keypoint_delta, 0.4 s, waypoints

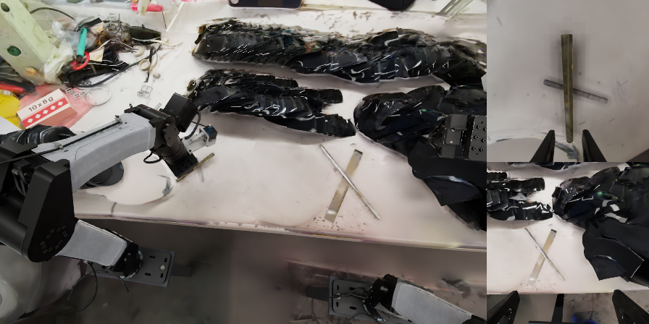R 378 420 227, 5 88 48, 99 0 -11, 95. L -167 684 291, 6 100 5, 60 1 -80, 28. Camera 733, -1 91 41, 100 1 0

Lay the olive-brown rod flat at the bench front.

L496533495505499497496499502
